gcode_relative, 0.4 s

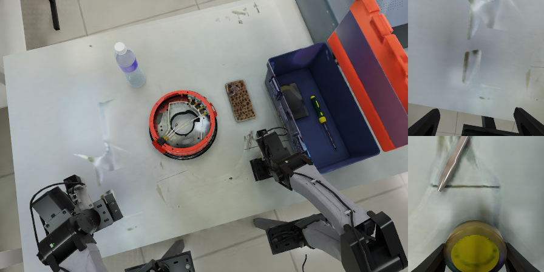R 236 -183 17, 19 -1 -98, 1 -100 1, 66. L 219 326 162, 24 4 -97, 20 -98 1, 89. Camera 153 49 949, 24 -7 -97, -26 -97 0

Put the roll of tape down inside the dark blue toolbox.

T1 G91 G1 X3.3 Y-4.0 Z87.8 A0.4 B-0.5 C0.3 S25.5
T2 G91 G1 X0.0 Y0.0 Z0.0 A0.0 B0.0 C0.0 S90.2
